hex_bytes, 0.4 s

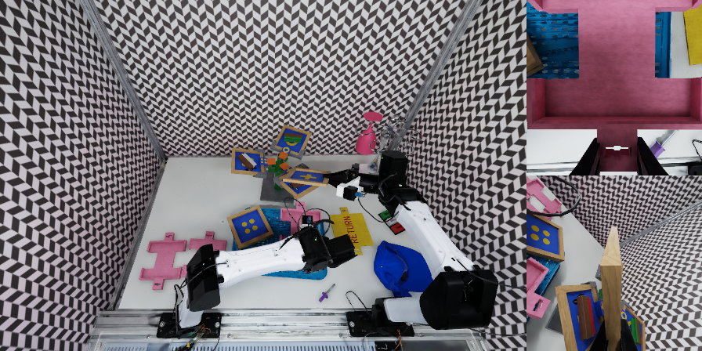R 191 585 458, -93 19 32, 1 -85 53, 9. L 115 743 276, 0 92 40, 100 3 -7, 32. Camera 905, -1 78 63, 100 1 0

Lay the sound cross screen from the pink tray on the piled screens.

7FB7FB8028037E9805FFF78C80288C7E380080BFFF
